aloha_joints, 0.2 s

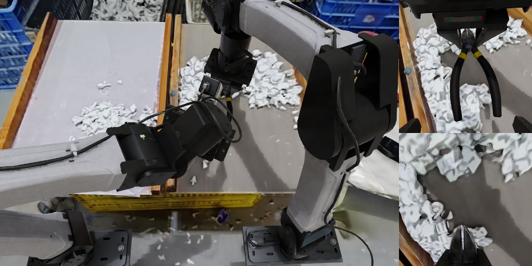R joints 22 106 92 -71 4 44, 339 -99 530, 9 -3 -100, -38 -93 -1, 25. L joints -66 71 44 -17 -31 -26, 225 -40 559, 73 -33 -60, -43 -90 -2, 91. Camera -87 -2 1063, 49 -4 -87, -3 -100 3
[-1.144, 1.248, 0.774, -0.294, -0.537, -0.456, 0.98, 0.385, 1.853, 1.607, -1.244, 0.071, 0.774, 0.27]

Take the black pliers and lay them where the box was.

[-1.156, 1.274, 0.810, -0.266, -0.594, -0.480, 0.99, 0.394, 1.872, 1.657, -1.287, 0.108, 0.839, 0.00]
